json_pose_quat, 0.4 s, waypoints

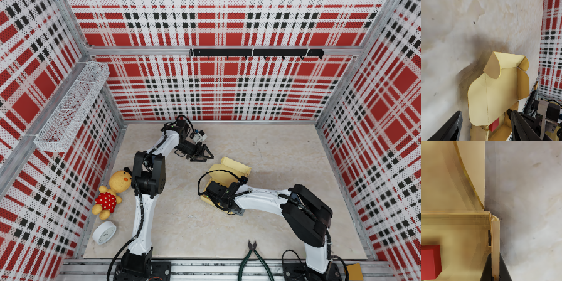R 256 -48 27, 36 -21 -91, -47 -88 2, 5. L 454 79 82, -9 -79 -60, -23 -57 79, 56. Camera -96 57 911, 62 1 -78, 1 -100 0
{"right": {"position": [0.256, -0.048, 0.027], "rotation": [0.061, 0.949, -0.232, 0.205], "gripper": 0.005}, "left": {"position": [0.454, 0.079, 0.082], "rotation": [0.446, 0.886, -0.125, 0.010], "gripper": 0.056}}

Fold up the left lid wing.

{"right": {"gripper": 0.000}, "left": {"position": [0.442, 0.084, 0.070], "rotation": [0.461, 0.880, -0.107, -0.042]}}
